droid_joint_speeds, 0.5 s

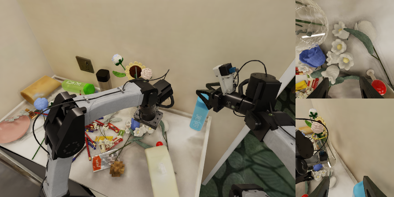R joints 2 56 47 -10 -35 -10, 321 -201 285, 75 60 -27, 62 -78 -2, 55. L joints -49 117 101 -65 -7 -22, 295 -1 103, 19 -4 -98, -45 -89 -6, 52. Camera -119 1 704, 68 0 -73, 1 -100 0

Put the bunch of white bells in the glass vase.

[0.00, 0.00, 0.00, 0.00, 0.00, 0.00, 0.39, 0.02, 0.07, -0.13, 0.22, 0.01, 0.05, 0.43]
